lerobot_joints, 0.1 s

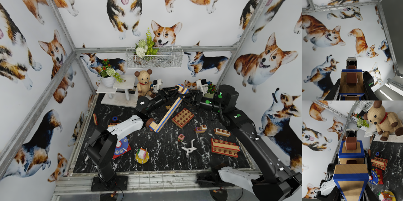R joints 17 65 72 -18 -42 57, 287 -92 418, 48 86 -13, 33 -32 -89, 31. L joints -39 98 70 58 28 -94, 333 -74 429, 30 -85 43, -33 33 88, 31. Camera -130 71 884, 65 -2 -76, -3 -100 0
{"right_j1.pos": 17.2, "right_j2.pos": 64.8, "right_j3.pos": 72.4, "right_j4.pos": -17.5, "right_j5.pos": -42.5, "right_j6.pos": 56.7, "right_grip.pos": 34, "left_j1.pos": -39.3, "left_j2.pos": 98.4, "left_j3.pos": 69.6, "left_j4.pos": 58.4, "left_j5.pos": 27.5, "left_j6.pos": -93.5, "left_grip.pos": 34}

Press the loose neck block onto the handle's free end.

{"right_j1.pos": 17.0, "right_j2.pos": 65.0, "right_j3.pos": 72.3, "right_j4.pos": -17.6, "right_j5.pos": -42.2, "right_j6.pos": 56.7, "right_grip.pos": 0, "left_j1.pos": -40.3, "left_j2.pos": 98.3, "left_j3.pos": 69.8, "left_j4.pos": 58.6, "left_j5.pos": 28.1, "left_j6.pos": -93.7, "left_grip.pos": 0}
